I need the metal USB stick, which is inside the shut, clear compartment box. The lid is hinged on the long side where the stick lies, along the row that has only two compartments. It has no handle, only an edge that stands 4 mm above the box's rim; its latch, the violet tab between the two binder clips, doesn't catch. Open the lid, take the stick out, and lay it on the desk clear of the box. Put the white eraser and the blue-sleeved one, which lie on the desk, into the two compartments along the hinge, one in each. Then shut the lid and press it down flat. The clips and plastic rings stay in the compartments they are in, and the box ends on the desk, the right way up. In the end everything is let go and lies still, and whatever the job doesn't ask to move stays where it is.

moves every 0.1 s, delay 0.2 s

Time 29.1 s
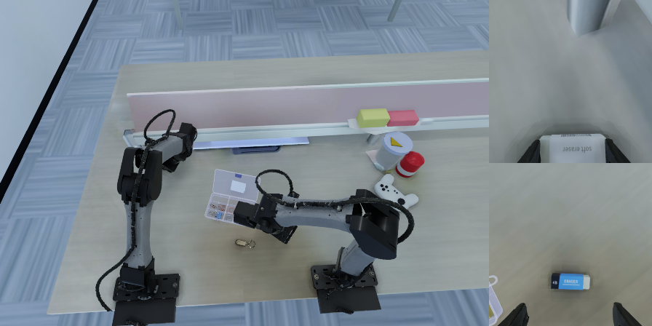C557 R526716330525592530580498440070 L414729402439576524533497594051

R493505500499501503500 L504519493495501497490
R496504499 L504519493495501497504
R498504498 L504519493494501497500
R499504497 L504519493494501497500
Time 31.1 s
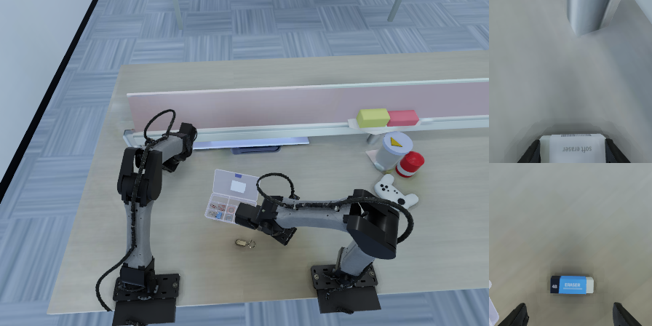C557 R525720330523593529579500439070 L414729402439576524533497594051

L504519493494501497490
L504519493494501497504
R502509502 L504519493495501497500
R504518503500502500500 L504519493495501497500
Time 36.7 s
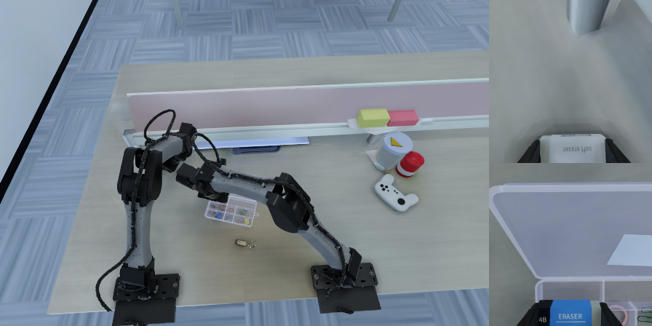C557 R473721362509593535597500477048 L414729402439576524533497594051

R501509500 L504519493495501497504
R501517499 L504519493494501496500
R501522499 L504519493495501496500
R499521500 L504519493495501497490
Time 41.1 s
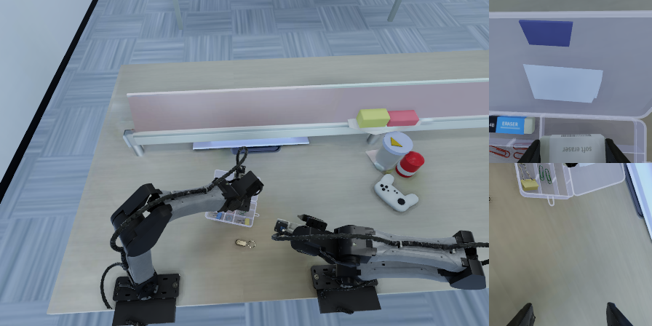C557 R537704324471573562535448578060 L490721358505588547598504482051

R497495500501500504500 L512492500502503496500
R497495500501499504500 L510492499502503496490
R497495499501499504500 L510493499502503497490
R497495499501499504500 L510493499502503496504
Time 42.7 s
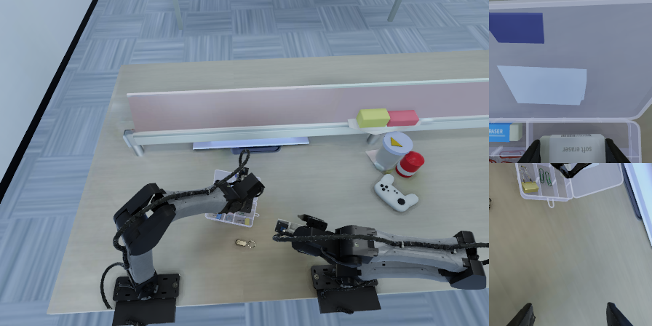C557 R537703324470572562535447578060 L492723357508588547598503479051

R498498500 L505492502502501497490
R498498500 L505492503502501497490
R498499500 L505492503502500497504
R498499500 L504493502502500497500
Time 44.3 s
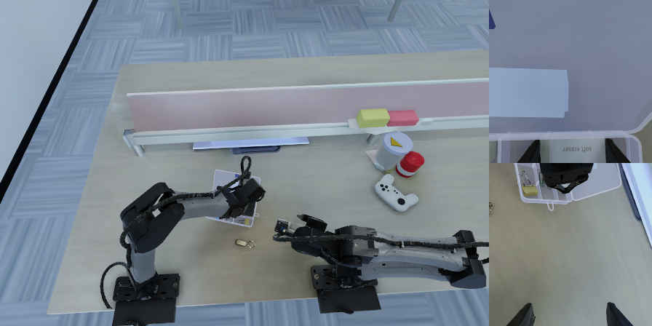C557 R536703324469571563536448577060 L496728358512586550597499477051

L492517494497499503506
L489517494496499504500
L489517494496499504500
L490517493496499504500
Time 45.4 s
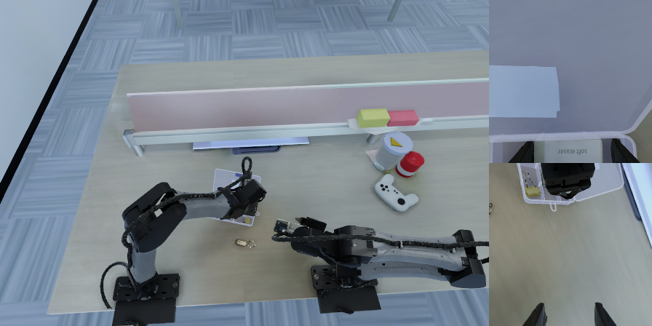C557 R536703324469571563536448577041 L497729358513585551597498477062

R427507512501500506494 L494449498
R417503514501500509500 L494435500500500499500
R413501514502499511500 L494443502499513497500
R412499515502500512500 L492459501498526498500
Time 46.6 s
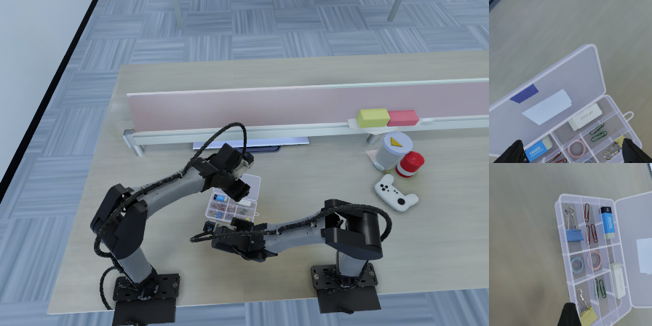C557 R485721331470573562534447578000 L492705363539588529566495425079

L501492503497550495500
L498493501497549495500
L496494497496549494500
L495495494496549494500
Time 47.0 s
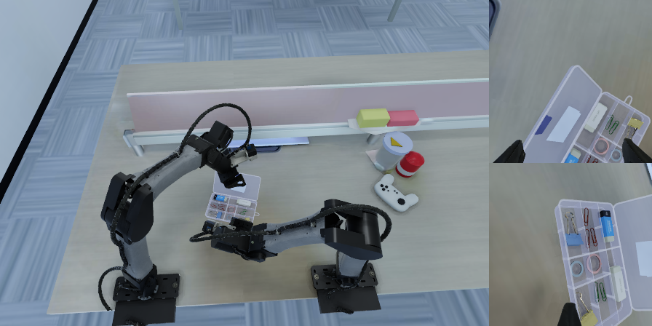C557 R485720331469572562534447578000 L493700371551586509527494404079

L495505490495537495500
L494514487494525496500
L494512483494514497500
L498504488495507497500
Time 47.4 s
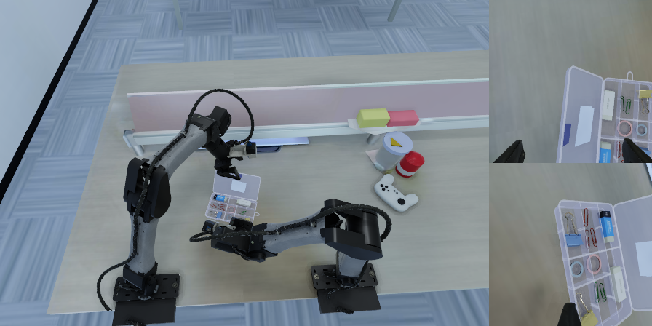C557 R485720331469572562534447578000 L493699376553584491490495401079

L499498491496503496500
L499498493496502497500
L499498493495501497500
L499498493495500497500
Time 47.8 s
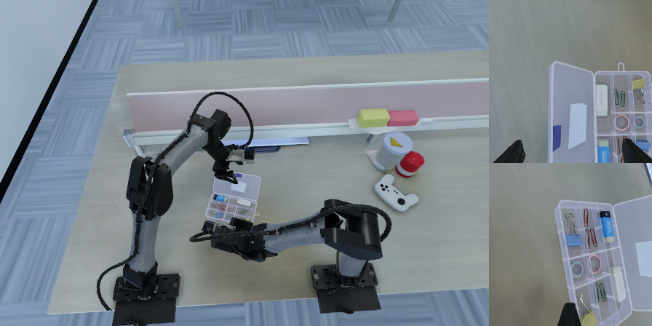C557 R484720331469572562535447578000 L492703373551584483479494403079

L499498494495500497500
L499498494495500497500
L499498494495500497500
L499498494495500497500
L499498494495500497500
L499498494495500497500
L499499495496500498500
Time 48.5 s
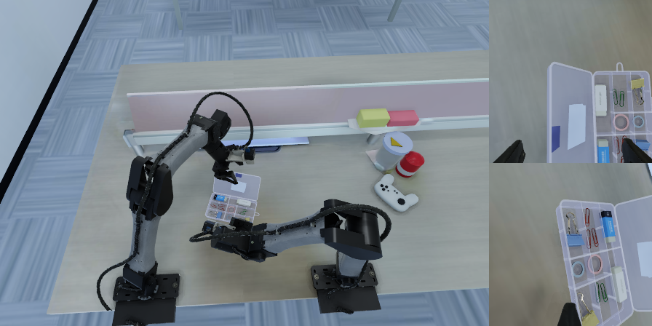C557 R484721331469572562534448578000 L492703373552584482478493403079

L500500496497500499500
L500501497
L500501498
L500502499
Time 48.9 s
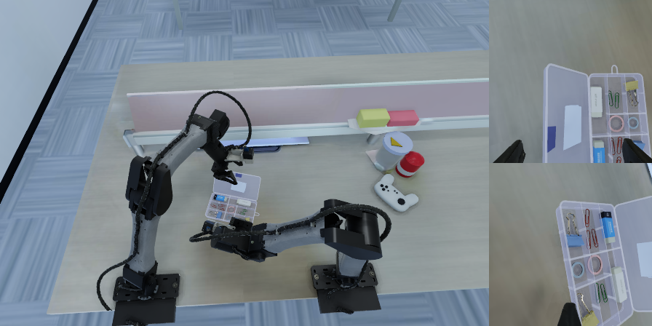C557 R484721331469572562534448578000 L492702372553582480478491403079

hold
hold
hold
hold
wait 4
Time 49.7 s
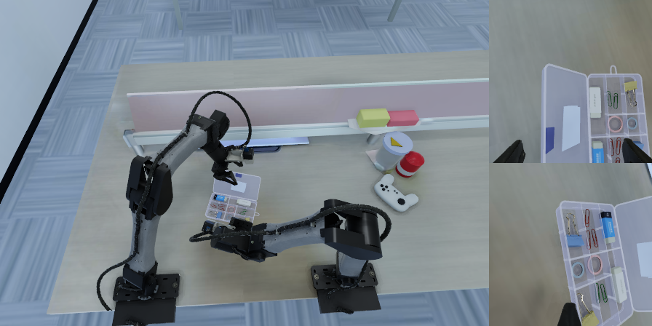C557 R484720331469572562534448578000 L492702372553582479478490403079

hold
R500508502 L500511502
R500517503 L500523503
R500525505 L500538506
R502529506 L500547510
R505527507 L500535508503499499500
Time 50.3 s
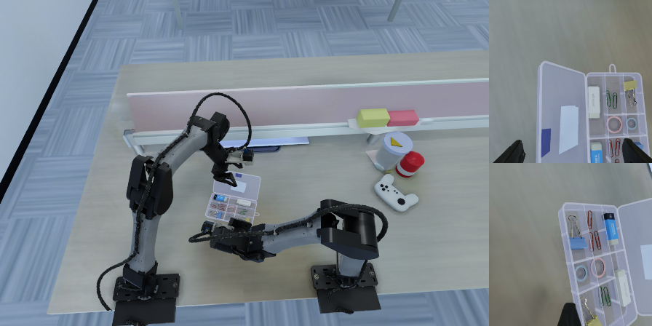C557 R483723331468572562535448578000 L491706371553582478478488403079

R505522507 L500520505504500498500
R506514508 L501496498506500497490
R507509510 L501480494508500497490
R507506507 L499469488510500496495
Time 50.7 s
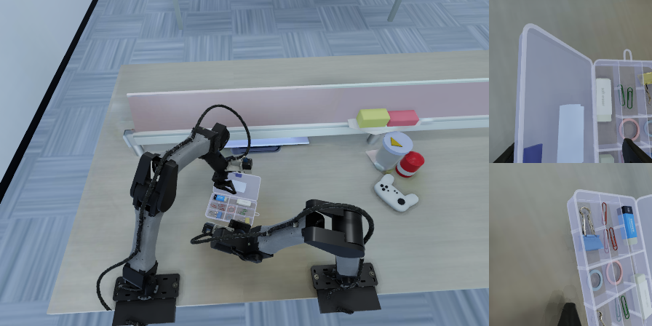C557 R483730333469572562535448578000 L490718371552582476478485404077

R506506504 L499458487513500495500
R506506500 L498465484515499495485
R508507500 L499477481515499496485
R508507500 L498493476513499497487
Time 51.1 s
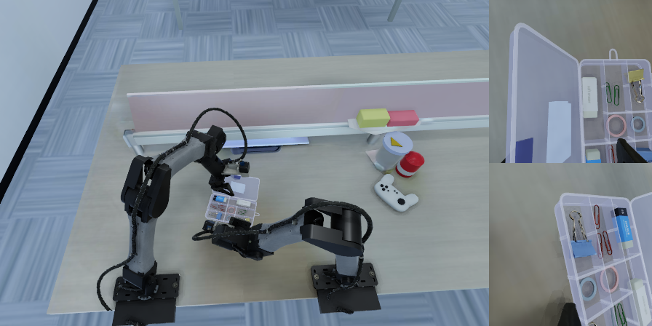C557 R483730335468571562536448578000 L488714366554582479478490403067

R508507500 L498502476513499498494
R509507500 L497504478512499498500
R509507500 L498503480512499498500
R509501490 L499502487510498499500
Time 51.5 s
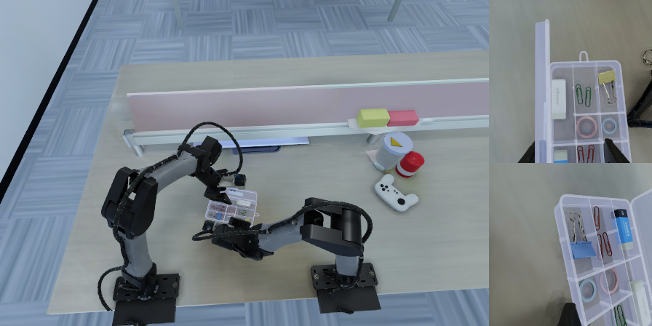C557 R482730335467571562536448578000 L485714354555582484477496403050

R509494481 L500501493509498499500
R516482466 L502498501509498498500
R521468453 L503497504508498498500
R538459455 L503498503507498499515
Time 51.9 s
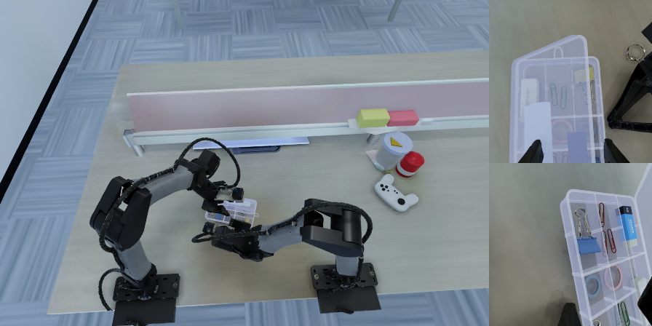C557 R483731332468572561534448579000 L484717347555582486477499403050

R556462463502505499500 L503499501506498500515
R574469480502506496540 L500506493504499503508
R582472492502506495540 L498511487502499506500
R581473501502506495540 L497512485500499507505
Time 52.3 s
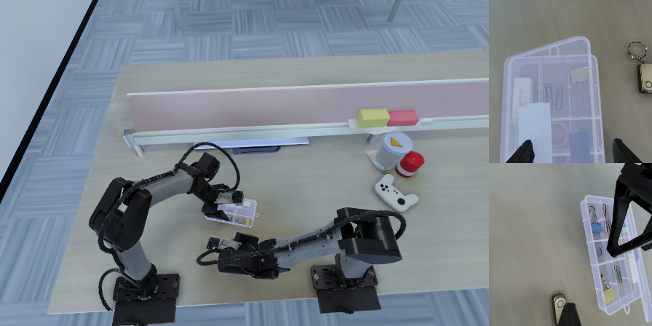C557 R490717317463571559533451580008 L484720345555582486477499403064

R577474505502505495540 L497512487500498508505
R563483505503503493540 L498511493500498506500
R553491505503502492523 L497513496500498506500
R537501504503502491508 L496517496499498506500
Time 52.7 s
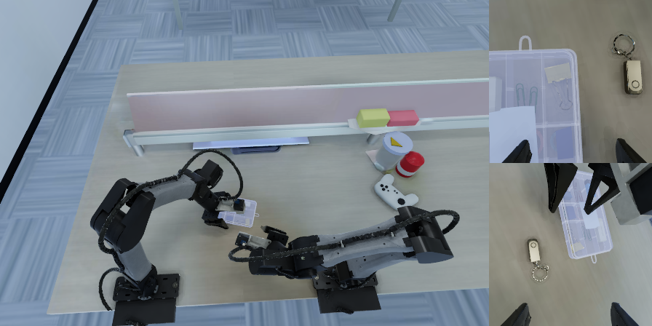C557 R510705316463571560537452580074 L483724340551584483477494403069

R526506503502502492500 L496521496499499506500
R517507503502502494500 L495520496499499506500
R513506502502501496500 L494520495499498507500
R511505502502501497500 L492520494499498508500
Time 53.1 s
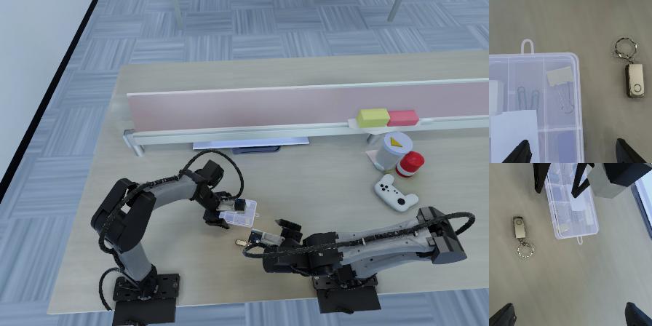C557 R518703317466572561535450579090 L484724340552584483477495403069

R510505502502501497500 L491520494499498508500
R510505502502501497500 L491508494498498508506
R510505502502501497500 L491496494498498508506
R510505502502501498500 L487478495499498508518
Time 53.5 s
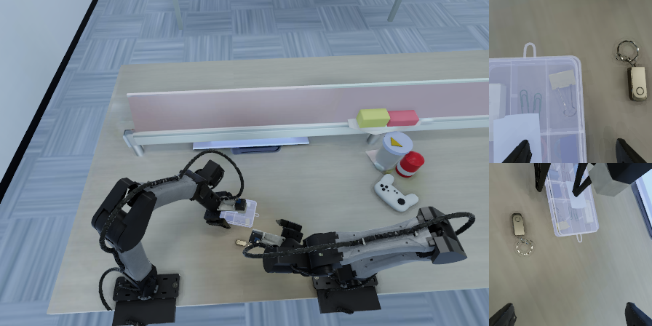C557 R518703317467572561535450579090 L485724340553583483477495403070

R510504502502501498500 L484459497500498508515
R508503502 L469445500502499505508
R506500502 L456439502504499503500
R506500502 L443445501503499503500
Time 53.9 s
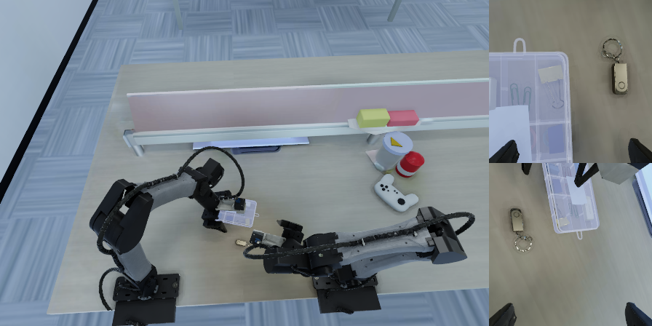C557 R519704317468573561534449579090 L483719338548585480477490403089

R506500502 L440452495501501503500
R506500502 L453464491500504503500
R506500502 L465471489500505503500
R506501502 L481481489501506502500
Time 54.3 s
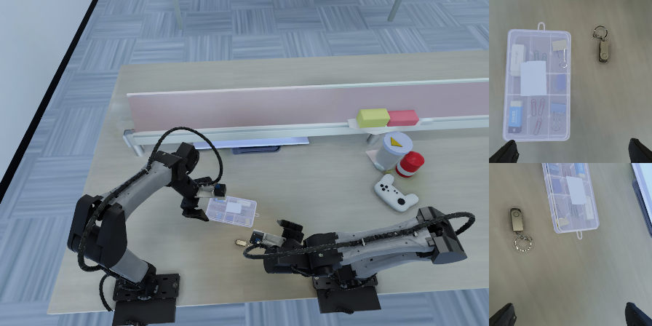C557 R519704317468573561534449579090 L467703342549586485483492402090

R505501502 L490487491502505502500
R503501501 L495490494503504501500
R502500501 L496491497504502501500
R502501501 L497491499504501501500
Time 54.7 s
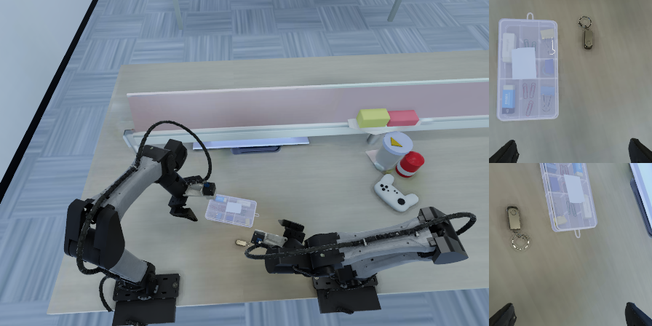C557 R520704317468572562534448578090 L461699339548586480479489403090

R502501500 L497491500504500501500
R502501500 L497491501505500501500
L498491501505500501500
R502501501 L498491501505500501500
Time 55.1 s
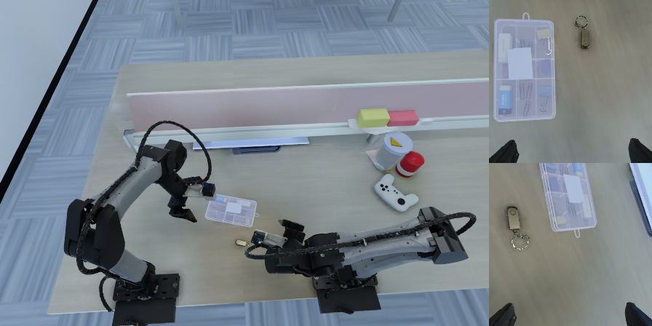C557 R520704317468572562534448578090 L461699338547586479478488403090

R502501501 L498491501505500501500
L498492501505500501500
L497492501505500501500
L498493501504500501500
L498495501
L498496501
L498496501
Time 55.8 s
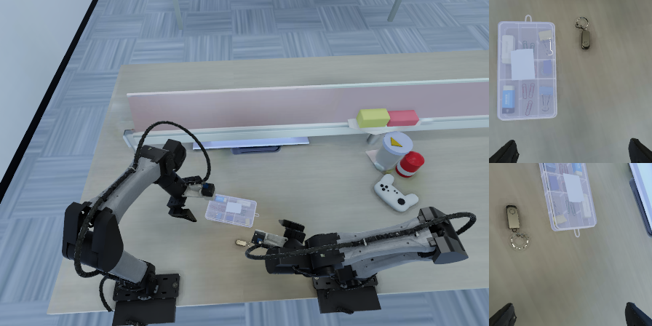C557 R521704317468572562535448578090 L461698338548586481478490403090

L498496501
L498496501
L498496501
L498496501
L498497501
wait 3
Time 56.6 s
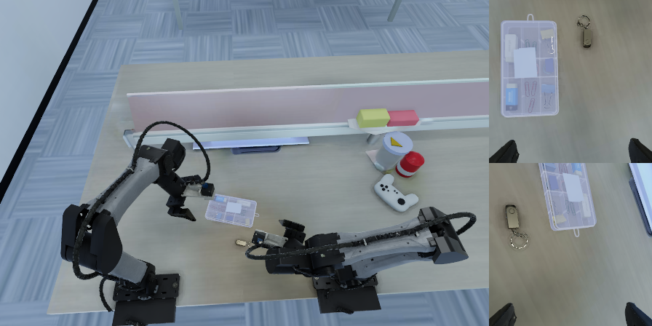C557 R521704317468572562535448578090 L460697339547587483478492403090

hold
hold
hold
hold
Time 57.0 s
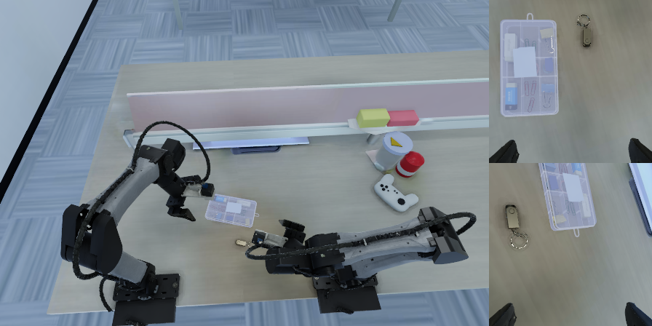C557 R521704317468572562535448578090 L460697339547587482478492403090

hold
hold
hold
hold
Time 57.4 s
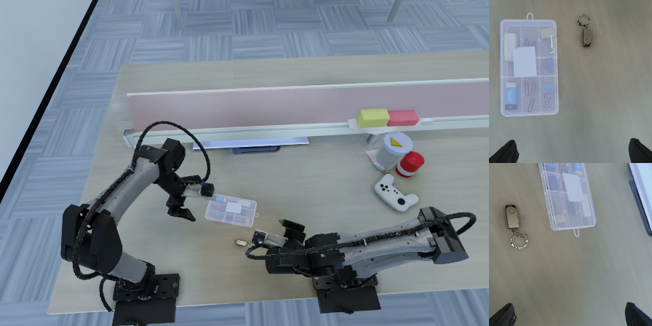C557 R521704317468572562535448578090 L460697339546587483478492403090

hold
hold
hold
hold
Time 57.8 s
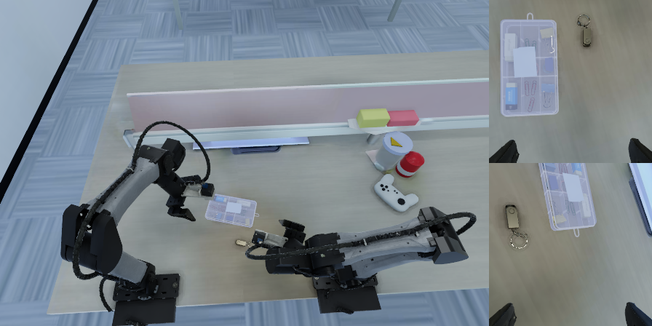C557 R521704317468572562535448578090 L460697339547587483478492403090

done
